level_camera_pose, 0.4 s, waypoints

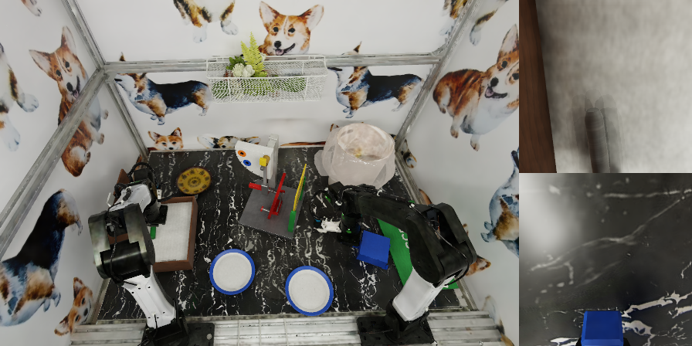R 290 848 394, 19 98 -6, 38 -1 93, 17. L -384 839 463, -22 97 11, 97 22 6, 9. Camera 894, -1 77 63, 100 1 0
R573712349519598494538499593017 L404710366478597511597522506009

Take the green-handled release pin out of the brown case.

R569702352502600504542496591000 L405710366478597511597522506000
